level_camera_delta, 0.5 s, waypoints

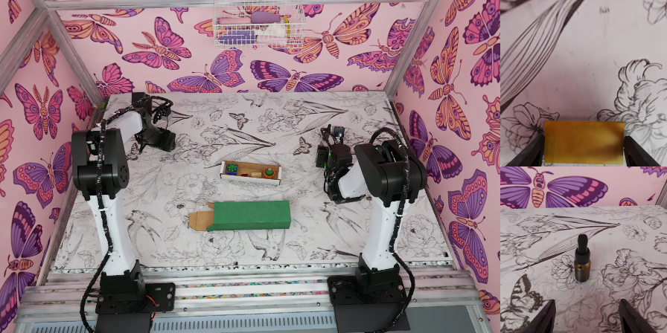R 271 830 624, 10 34 94, 99 -3 -10, 55. L -308 863 657, 11 93 35, 95 0 -31, 71. Camera 877, 0 84 54, 100 0 0

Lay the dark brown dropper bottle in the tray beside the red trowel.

R497490503507501502501 L498501498498500500493
